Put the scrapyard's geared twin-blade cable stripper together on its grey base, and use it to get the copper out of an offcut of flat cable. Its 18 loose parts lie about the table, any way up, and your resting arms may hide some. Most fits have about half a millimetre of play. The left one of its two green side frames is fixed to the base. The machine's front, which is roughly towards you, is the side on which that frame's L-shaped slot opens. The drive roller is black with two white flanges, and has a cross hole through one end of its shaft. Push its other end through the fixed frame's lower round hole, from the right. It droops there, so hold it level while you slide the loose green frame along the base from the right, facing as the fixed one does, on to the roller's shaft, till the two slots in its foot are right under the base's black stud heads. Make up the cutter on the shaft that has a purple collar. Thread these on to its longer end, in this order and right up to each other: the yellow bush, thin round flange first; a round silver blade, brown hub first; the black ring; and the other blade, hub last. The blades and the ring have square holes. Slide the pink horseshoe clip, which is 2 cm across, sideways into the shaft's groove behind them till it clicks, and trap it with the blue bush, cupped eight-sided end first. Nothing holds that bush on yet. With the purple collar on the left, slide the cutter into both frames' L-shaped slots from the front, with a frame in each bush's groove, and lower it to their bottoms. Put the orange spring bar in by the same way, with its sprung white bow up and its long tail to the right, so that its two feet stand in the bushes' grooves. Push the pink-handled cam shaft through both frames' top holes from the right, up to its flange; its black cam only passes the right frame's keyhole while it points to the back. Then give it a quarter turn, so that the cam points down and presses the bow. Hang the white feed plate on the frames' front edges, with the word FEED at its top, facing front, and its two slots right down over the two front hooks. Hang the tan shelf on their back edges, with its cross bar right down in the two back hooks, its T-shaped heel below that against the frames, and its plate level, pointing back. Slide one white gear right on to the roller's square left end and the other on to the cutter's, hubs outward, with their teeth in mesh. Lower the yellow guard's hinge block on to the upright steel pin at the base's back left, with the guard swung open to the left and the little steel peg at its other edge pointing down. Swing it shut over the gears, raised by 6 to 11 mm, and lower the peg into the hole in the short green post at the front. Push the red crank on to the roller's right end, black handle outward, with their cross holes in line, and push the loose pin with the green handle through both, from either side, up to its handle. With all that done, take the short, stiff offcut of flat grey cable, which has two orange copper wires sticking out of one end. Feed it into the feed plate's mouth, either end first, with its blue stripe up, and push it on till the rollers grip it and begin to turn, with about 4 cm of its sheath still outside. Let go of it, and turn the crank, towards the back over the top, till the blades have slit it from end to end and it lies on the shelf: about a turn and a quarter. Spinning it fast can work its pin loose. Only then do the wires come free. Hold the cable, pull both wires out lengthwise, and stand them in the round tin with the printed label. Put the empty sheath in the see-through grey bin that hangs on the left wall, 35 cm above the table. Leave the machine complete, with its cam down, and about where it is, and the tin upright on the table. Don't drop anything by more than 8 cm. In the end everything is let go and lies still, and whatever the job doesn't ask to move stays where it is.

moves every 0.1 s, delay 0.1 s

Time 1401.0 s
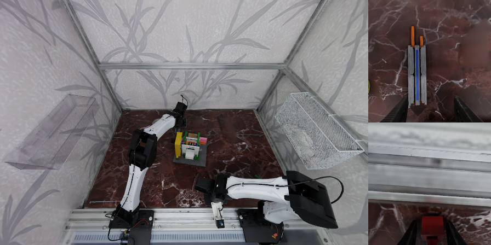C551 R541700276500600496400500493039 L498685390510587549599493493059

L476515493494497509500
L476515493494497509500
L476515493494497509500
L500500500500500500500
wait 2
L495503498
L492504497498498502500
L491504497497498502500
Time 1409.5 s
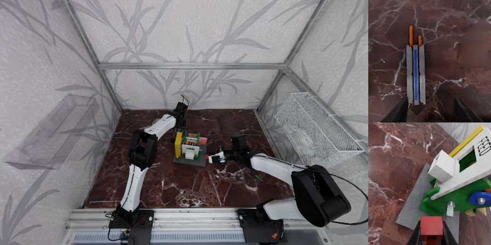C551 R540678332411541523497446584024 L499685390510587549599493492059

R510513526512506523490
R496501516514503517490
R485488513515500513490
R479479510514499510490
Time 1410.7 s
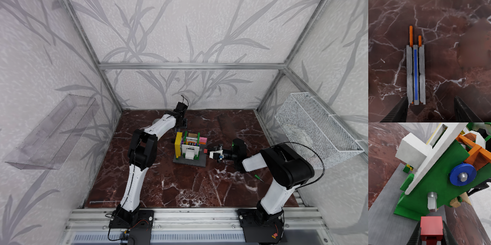C551 R536681339408523531511439578024 L499685390510587549599493492059

R498499500502500502490
R498499500
R498500500
R498500499
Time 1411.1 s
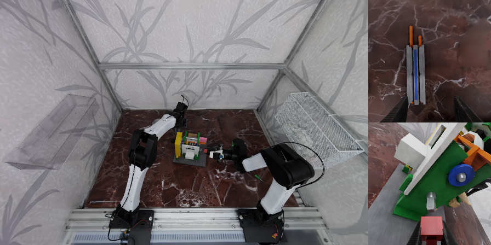C551 R536681339408522531512439578024 L499685390510587549599493492059

R498500500
R498499500
R498499499
R498499499503499501490
R498499500
R498499500503499501490
R498499499503499501490
R498499499503499501490
R498499499
R498499499
R498499499
R498500499
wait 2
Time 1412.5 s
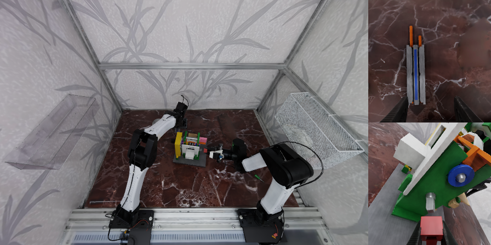C551 R536681339407521531512438577024 L499685390510587549599493492059

hold
hold
hold
hold
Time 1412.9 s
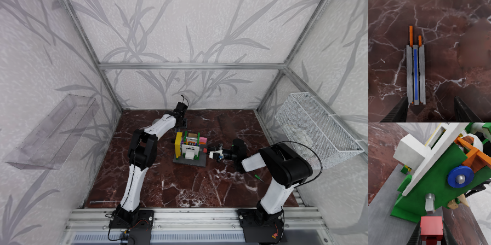C551 R535680339407521531512437577024 L499685390510587549599493492059

R500501498
R500501498
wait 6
R499500499504500500490
R499500499510500499490
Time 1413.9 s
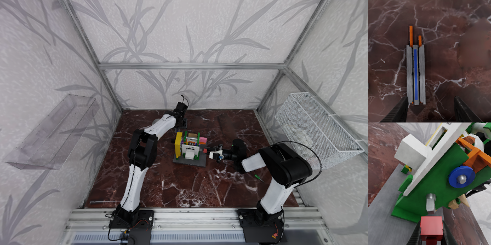C551 R535680339407521531512437577024 L499685390510587549599493492059

R498499500514500499490
R498498502518500498490
R498495505517501499490
R498495506514502499490
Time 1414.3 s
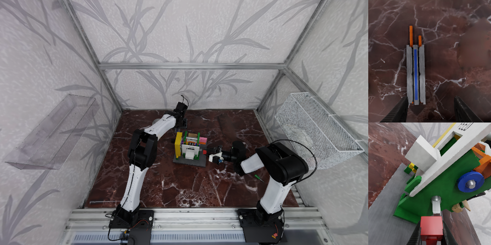C551 R534681337407518531509427568024 L499685390510587549599493492059

R497495506510502499490
R497496506507502499490
R498498505504502500490
R500498506503503500490
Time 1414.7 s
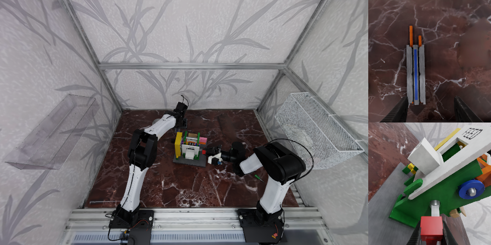C551 R533680337407516532508423564024 L499685390510587549599493492059

R501498506502503500490
R501498506502503500490
R501498505
R501498505
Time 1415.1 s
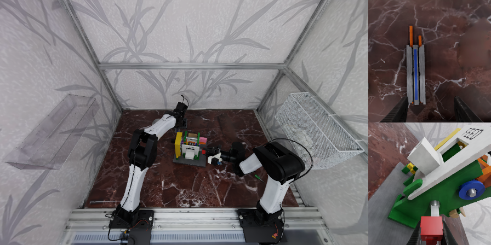C551 R533680337407516532509423563024 L499685390510587549599493492059

R501499505
R501499505
R501499505
R501499505
R501499505
R501499505
R501499505
R501499505
R501499504
